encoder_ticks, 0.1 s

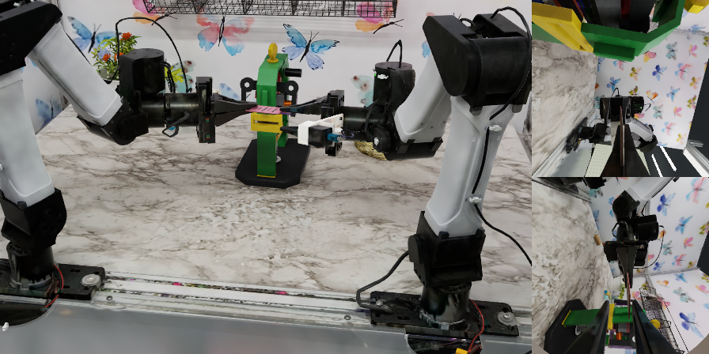R joints 18 84 26 51 -63 -85, 250 -56 191, 13 99 -5, 20 2 98, 29. L joints -32 85 28 54 41 -97, 270 13 200, 30 -95 -5, 16 0 99, 1. Camera -722 -154 617, 87 12 -48, 14 -99 0
2254,3009,2339,2630,1332,1084,29,1686,3018,2368,2664,2511,943,1

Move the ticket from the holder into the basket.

2268,3024,2366,2644,1351,1093,28,1686,3018,2368,2664,2511,943,0
